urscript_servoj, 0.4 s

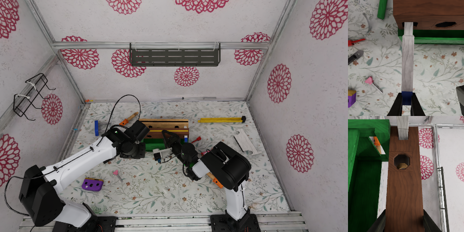R joints 39 113 36 75 0 -90, 370 -2 144, 78 63 0, 0 0 100, 44. L joints -40 88 72 -59 -11 -37, 269 122 152, 33 -1 -94, -3 -100 -1, 13. Camera -117 -51 881, 64 0 -77, -1 -100 -1
servoj([0.6800, 1.9643, 0.6326, 1.3131, 0.0060, -1.5631]) # right
rq_move(133) # right
servoj([-0.6913, 1.5322, 1.2556, -1.0332, -0.1969, -0.6432]) # left
rq_move(219) # left

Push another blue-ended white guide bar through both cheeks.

rq_move(147) # right
servoj([-0.6745, 1.5526, 1.2766, -1.0122, -0.1978, -0.6228]) # left
rq_move(255) # left
